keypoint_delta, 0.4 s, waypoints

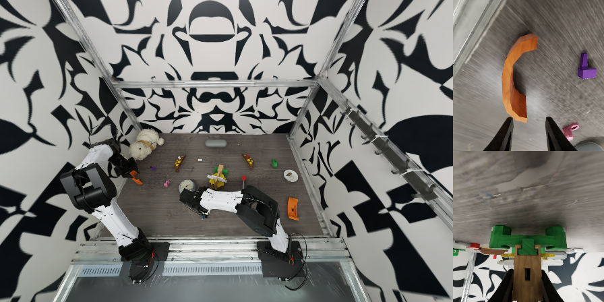R -71 740 322, 20 70 68, -96 1 27, 26. L -522 723 410, 10 100 2, 73 -8 68, 34. Camera 801, 0 78 63, 100 -1 0

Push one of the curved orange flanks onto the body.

R500500500475500507525499493 L494505491481505503481498489
